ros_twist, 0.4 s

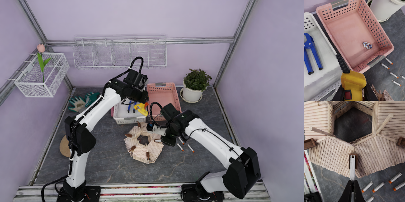R 210 -115 146, 7 33 -94, 97 -26 -2, 6. L 434 -23 218, 42 -43 -80, -47 -86 21, 29. Camera -136 -53 874, 64 -1 -77, -2 -100 0

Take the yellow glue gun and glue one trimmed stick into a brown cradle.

right_twist: {linear: {x: -0.003, y: -0.002, z: 0.004}, angular: {x: 0.01, y: 0.00, z: 0.01}}
right_gripper: {position: 0.028}
left_twist: {linear: {x: 0.000, y: 0.000, z: 0.000}, angular: {x: 0.00, y: 0.00, z: 0.00}}
left_gripper: {position: 0.000}
